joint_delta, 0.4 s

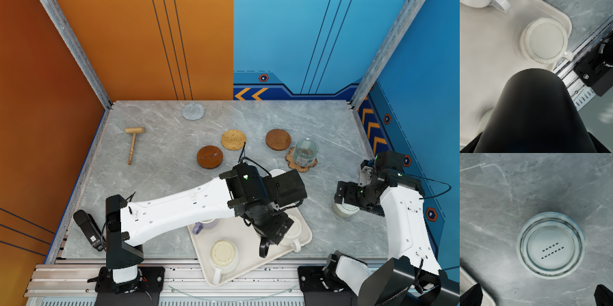R joints -23 65 49 -61 -4 -5, 206 -378 117, 25 -3 -97, -29 -95 -5, 92. L joints -74 109 113 -78 2 -33, 106 -95 213, 3 -27 -96, -67 -72 18, 78. Camera -90 1 847, 55 0 -84, 0 -100 0

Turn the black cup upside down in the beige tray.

R497508507500531514501 L494547549399479484459
